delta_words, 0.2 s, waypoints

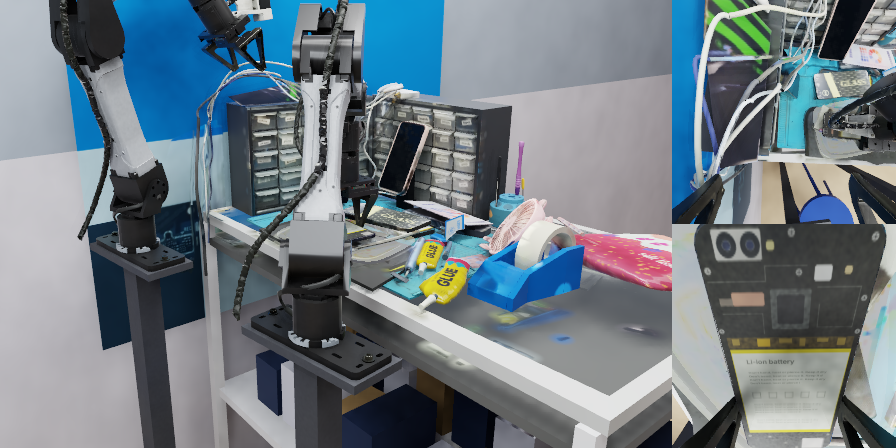R 13 373 1125, 0 100 -2, 83 1 56, 72. L -173 95 1276, 44 84 31, 65 -6 -75, 93. Camera 405, 0 31 95, 100 0 0

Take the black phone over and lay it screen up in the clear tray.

R up 51 away 3 tipaway 10 cw 5 tipleft 6 close 11 L right 14 up 12 near 17 tipaway 2 cw 6 tipright 10
